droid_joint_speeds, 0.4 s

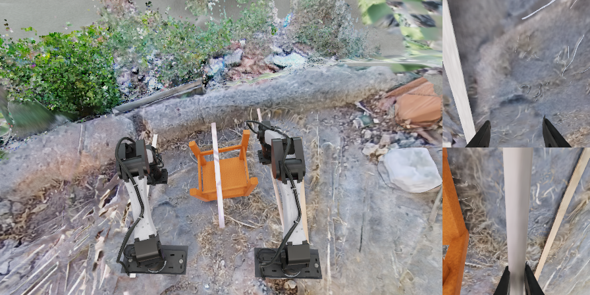R joints 6 151 106 -47 12 -1, 459 -214 213, -1 -20 -98, 13 -97 20, 13. L joints 14 156 88 -24 4 10, 389 324 116, -1 -6 -100, 9 -99 6, 52. Camera -126 -22 1330, 51 4 -86, 3 -100 -2

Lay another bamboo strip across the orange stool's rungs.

[0.01, 0.01, 0.00, 0.00, 0.01, 0.00, 1.00, 0.23, 0.11, 0.07, 0.03, -0.06, 0.25, 0.43]
